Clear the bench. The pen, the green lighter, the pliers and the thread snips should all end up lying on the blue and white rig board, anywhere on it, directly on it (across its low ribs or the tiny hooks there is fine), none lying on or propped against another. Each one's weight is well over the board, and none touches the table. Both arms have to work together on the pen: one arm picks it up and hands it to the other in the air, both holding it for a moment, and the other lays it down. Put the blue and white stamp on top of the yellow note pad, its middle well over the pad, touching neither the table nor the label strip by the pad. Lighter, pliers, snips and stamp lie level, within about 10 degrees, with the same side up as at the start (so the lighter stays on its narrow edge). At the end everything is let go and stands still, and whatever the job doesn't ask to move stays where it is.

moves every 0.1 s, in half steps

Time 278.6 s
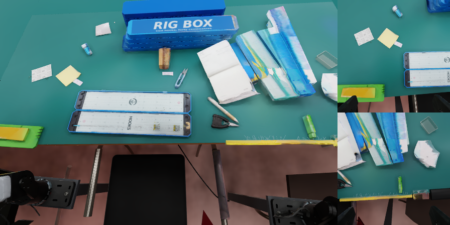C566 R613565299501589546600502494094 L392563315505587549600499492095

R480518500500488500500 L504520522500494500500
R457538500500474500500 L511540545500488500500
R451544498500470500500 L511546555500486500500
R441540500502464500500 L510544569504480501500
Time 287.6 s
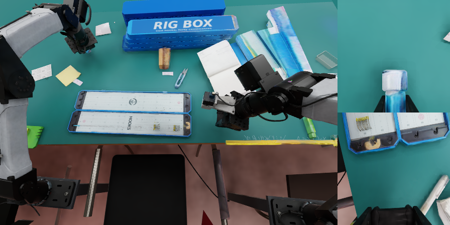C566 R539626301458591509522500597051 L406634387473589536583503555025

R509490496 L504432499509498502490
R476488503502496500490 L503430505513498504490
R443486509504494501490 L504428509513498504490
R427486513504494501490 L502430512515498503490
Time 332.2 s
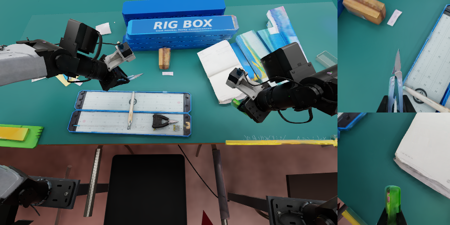C566 R555619308473593525568500573010 L459619337549583527544503410020

R399482535508466509491 L436514454491548498490
R402484528506466509491 L435516452491548498490
R401486524504466509491 L435516450491548496490
R400488522502466508491 L434514448491548496490
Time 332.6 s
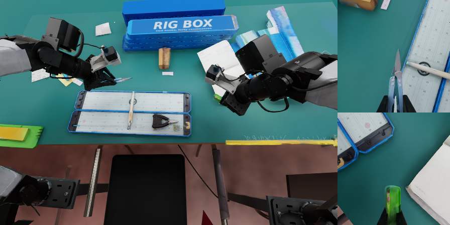C566 R542618312469592523558499582010 L449620335552583520530504405020

R402490520502466508491 L438512447489548494490
R402490518500464508491 L438514447489548494490
R403492515499464506491 L441514449490548492490
R405492513499464506491 L444516454490546490490
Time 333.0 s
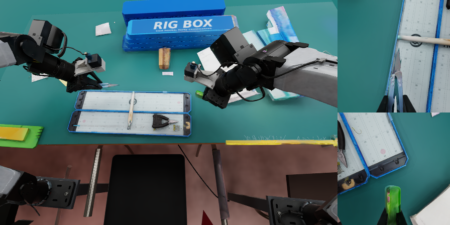C566 R526618317465592518542498591010 L435620331553584509510504401020

R404494509497464507491 L457542458488538490490
R404494507497462507491 L471566459486530491490
R408494508495464507491 L484580460485524489490
R409506506495464505491 L494564460485516489490
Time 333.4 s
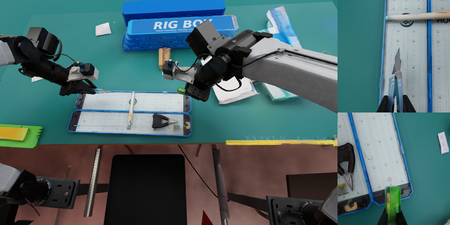C566 R512618321462591513527497596010 L429626329553585502497504400020

R411518502495462505491 L500544469487510488490
R416526499495464503491 L506526478489506488490
R433544493493470504491 L508520480487504488490
R451550489493478504491 L507520476485504489490
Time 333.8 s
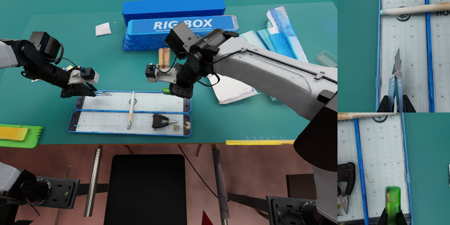C566 R501622324461592508514497599010 L429628329553585501495505400020

R465550489495484503491 L507520476485502489490
R468540492497488507491 L506518478485502489490
R465526499500488508491 L505512483490500492490
R469512500500490510491 L504506487493500495490
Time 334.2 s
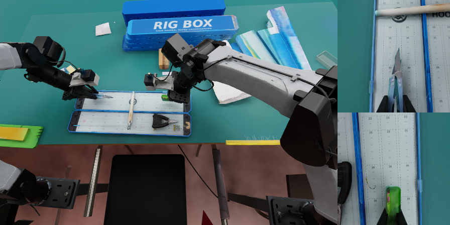C566 R499631322463593503508500600010 L429631327557582497494501400020

R471504500500492510491 L502500489
R475498499500494510491 L501500496
R475494499500496510491
R477496498500496510491
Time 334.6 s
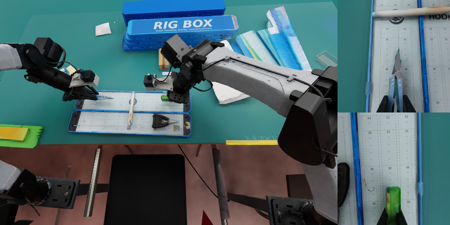C566 R498631322463593503508500600010 L430631326558582496494499400020

R477496498498496511491
R479506498498496509491 L500510500
R485514499499496506491 L500516500
R494520499 L500522500
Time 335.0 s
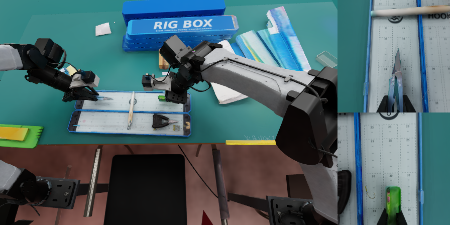C566 R496632323459591502506500600010 L430632325558582495494498400020

R498520498 L498522502
R501524496 L499520506
R505530493 L500518510
R505534493 L500520510
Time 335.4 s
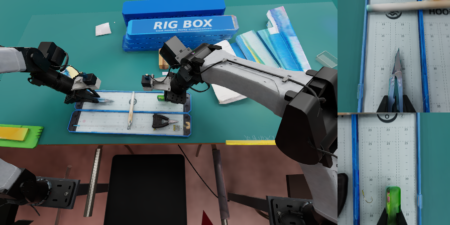C566 R495633323458591503506499600010 L429635325557582494494497400020

R507530493 L500516508
R505524493 L500510508
R507518493 L500506508
R507516493 L500504508
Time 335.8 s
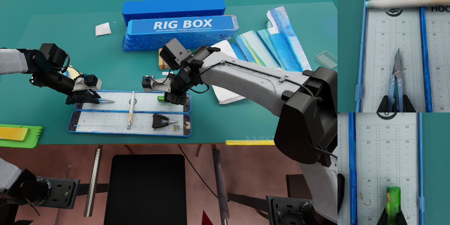C566 R495634323458591503506499600010 L429636325557582494494497400020

R507516493 L500504508
R506516491 L499504506
R507514493 L499504506
R503508495 L501504504
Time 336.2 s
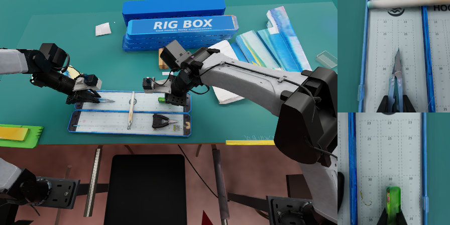C566 R495636323458591502506500600010 L430636326558582496494499400020

R502506498 L500502502
R502504498
R502506498
R502506498
R502506498
R502506498
R502506498
R502504498
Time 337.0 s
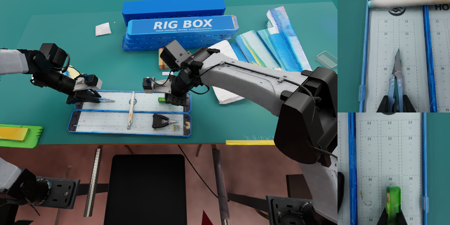C566 R495636323458591502505500600010 L430636326558582496494499400020

R502504498498500498531 L498498500500500500518
R502502498498500498531 L498498500500500500518
R502502498498500498523 L498496502500500502515
R503500493 L500496510
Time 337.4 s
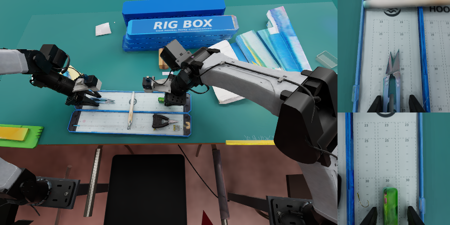C566 R495635324458590503506499600040 L430636324558581493494496400036

R505482493 L498478511506500501500
R503464493 L496462513506500501500
R511434492 L488432513506500501500
R514404497 L480402514508502500500
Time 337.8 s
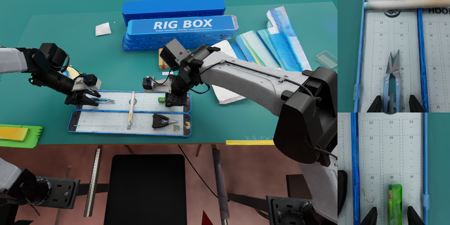C566 R496634322460592500505502600040 L429634325557582493494496400037

R516382501 L474384513508500500500
R521368504 L469382508506500501500
R517386505505502505500 L477416497
R513404504507502507500 L485448489
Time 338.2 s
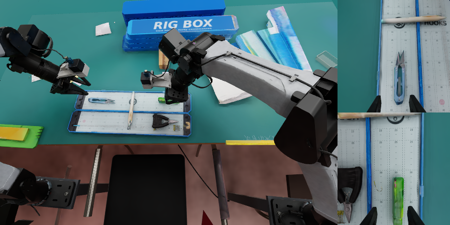C566 R497626321461592498504504600040 L426620328558582496495499400037

R511420506507502507500 L493472487
R508430511509502506500 L494476493
R506432511509502506500 L496476499
R505432513510502508500 L495476503506502501500
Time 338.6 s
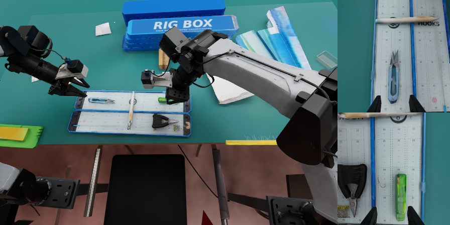C566 R498624320462592497504505600040 L426620326557582493494496400037

R503436514510502508500 L495476505506502501500
R501448514509502506500 L497480507506502499500
R500474508505500503500 L499490504
hold
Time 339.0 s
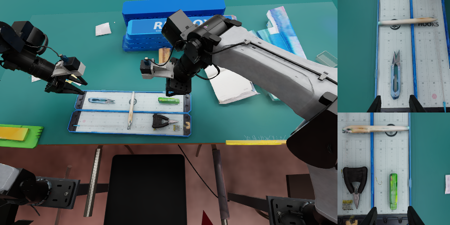C566 R498614322457590503505499600040 L425617326557582495493499400037

R501518496
R502518498
R502518498
R502516498
R500516498
R502516498
R502516500
R502516500
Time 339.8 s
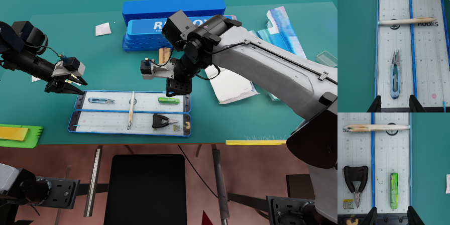C566 R498615322458591502505500600040 L425617326557582495493499400037

R500514500
R500512500
R500510500
R500504500
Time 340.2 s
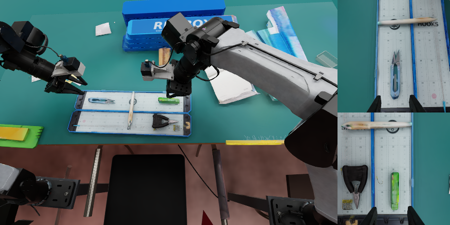C566 R498617322459591501505501600040 L425617326557582495493499400037

hold
hold
hold
hold
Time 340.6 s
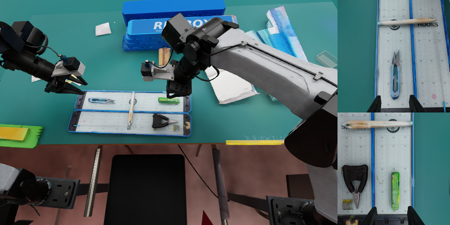C566 R498617322459591501505501600040 L425617326557582495493499400037

hold
hold
hold
hold
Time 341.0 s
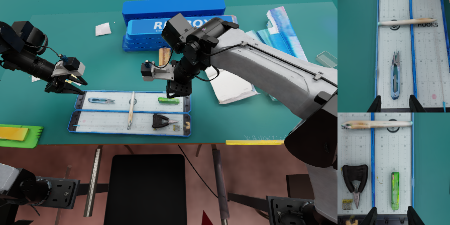C566 R498617322459591501505501600040 L425617326557582495493499400037

hold
hold
hold
hold
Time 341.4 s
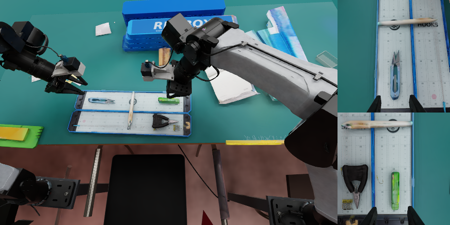C566 R498617322459591501505501600040 L425617326557582495493499400037

done
